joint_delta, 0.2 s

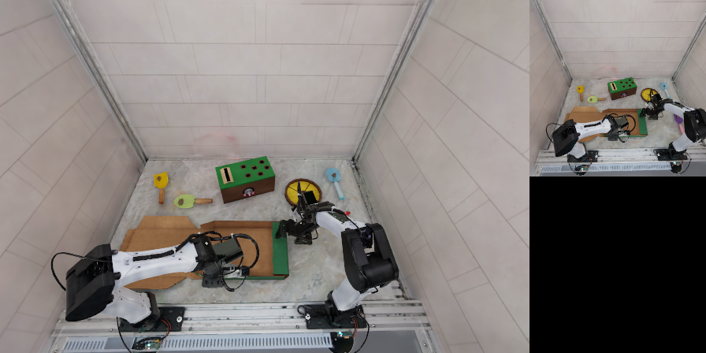R joints 13 93 53 -42 -30 17, 262 -163 48, 0 50 -87, 4 87 50, 93. L joints -61 86 51 -54 -4 29, 123 98 49, 6 1 -100, 100 -2 6, 2. Camera -122 -58 893, 64 -2 -77, -2 -100 1

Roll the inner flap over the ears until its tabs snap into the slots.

R525483486518489530459 L506513490518508496498
